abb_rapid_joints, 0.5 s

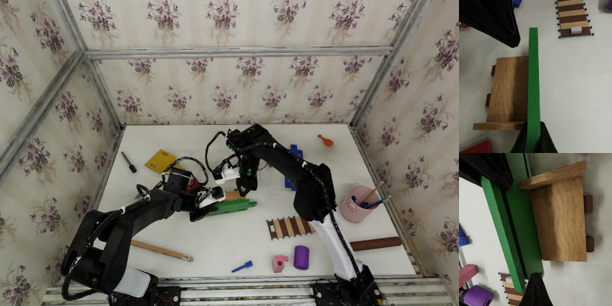R joints 37 139 134 -93 -17 -50, 312 0 97, -28 14 -95, 96 -4 -29, 0. L joints -19 84 40 -13 38 53, 271 102 77, 20 -71 -67, -98 -16 -13, 11. Camera -149 59 875, 64 -2 -77, -2 -100 0
T_ROB_R: MoveAbsJ [36.6,139.4,133.5,-93.1,-17.3,-50.5], vmax, fine, tool0;
T_ROB_R: g_MoveTo 0.0;
T_ROB_L: MoveAbsJ [-19.1,84.1,40.0,-13.1,37.6,53.3], vmax, fine, tool0;
T_ROB_L: g_MoveTo 10.8;

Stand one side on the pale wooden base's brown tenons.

T_ROB_R: MoveAbsJ [36.7,139.5,133.4,-94.1,-17.3,-50.7], vmax, fine, tool0;
T_ROB_R: g_MoveTo 0.5;
T_ROB_L: MoveAbsJ [-19.4,84.4,39.6,-18.6,41.6,54.8], vmax, fine, tool0;
T_ROB_L: g_MoveTo 0.0;
